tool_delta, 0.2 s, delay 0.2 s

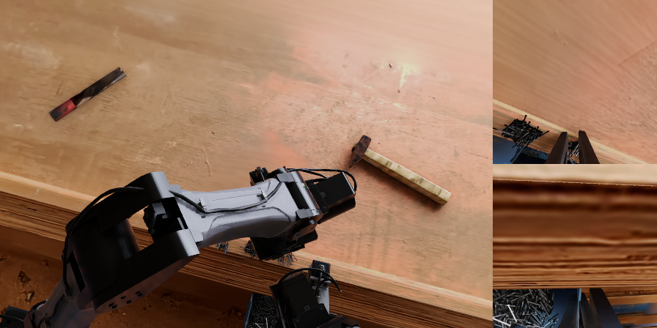R 179 922 106, 11 96 26, 97 -5 -22, 3. L 126 853 236, 7 100 6, 93 -8 35, 12. Camera 872, 7 91 41, 100 -8 0

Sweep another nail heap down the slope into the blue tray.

R504503501498503502498 L459494501503484498499
